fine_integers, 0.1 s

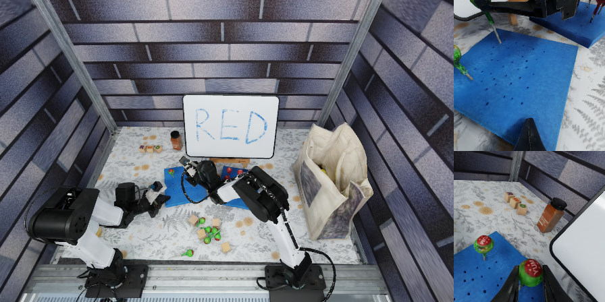R 414 100 100, 71 65 -28, 70 -64 31, 26. L 293 182 30, 55 -67 -50, -79 -61 -5, 0. Camera -142 -76 873, 64 0 -77, 0 -100 0
41433,9986,10016,-20087,-11841,-17152,2623,29313,18163,3034,21516,-11009,12798,0

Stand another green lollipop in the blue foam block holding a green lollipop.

41642,11240,11946,-18741,-11451,-17968,0,28350,18275,1886,21921,-10737,11962,0
